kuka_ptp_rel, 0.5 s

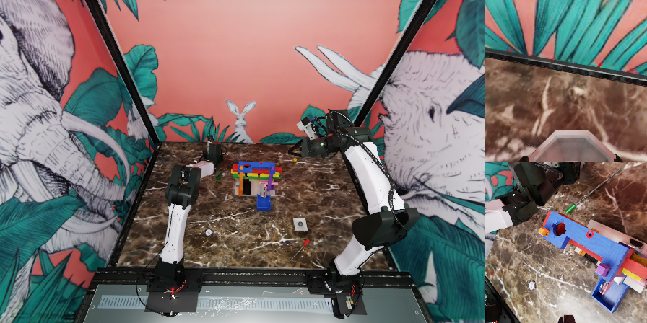R joints 9 99 112 -69 -41 4, 377 -132 329, 32 71 -62, 42 -70 -58, 0. L joints -13 138 96 11 -23 -13, 630 223 49, 85 20 -49, 23 -97 1, 52. Camera -129 56 874, 64 -1 -77, 1 -100 1

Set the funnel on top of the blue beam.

L: PTP_REL {A1 -0.88, A2 -11.20, A3 0.59, A4 -12.57, A5 0.43, A6 0.32}
L: GRIP(38.4)
